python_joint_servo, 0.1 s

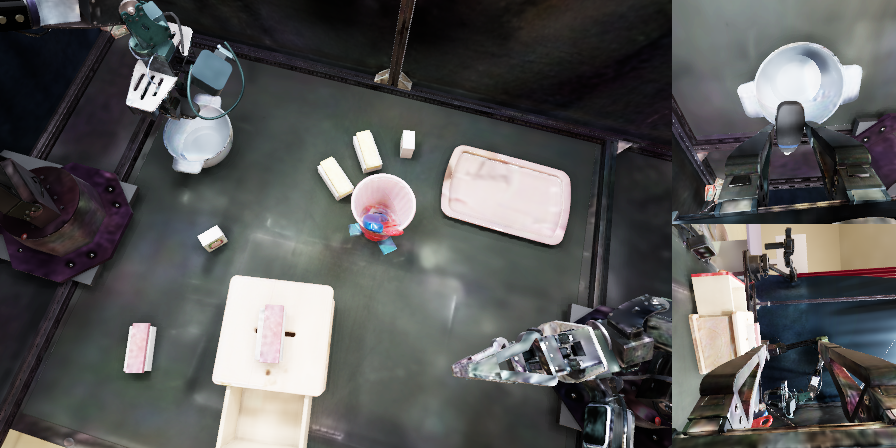R joints -19 -35 77 -62 -61 -50, -72 -185 225, -50 87 -1, 0 1 100, 58. L joints 55 -13 38 2 64 55, 224 325 102, 1 -1 -100, -100 0 -1, 31. Camera -116 -45 723, 32 9 -94, 27 -96 0
right.servo_j([-0.339, -0.612, 1.342, -1.085, -1.061, -0.865])
right.gripper.move(0.058)
left.servo_j([0.968, -0.223, 0.667, 0.039, 1.109, 0.965])
left.gripper.move(0.031)

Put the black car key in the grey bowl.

left.servo_j([0.905, -0.193, 0.689, 0.042, 1.055, 0.894])
left.gripper.move(0.018)
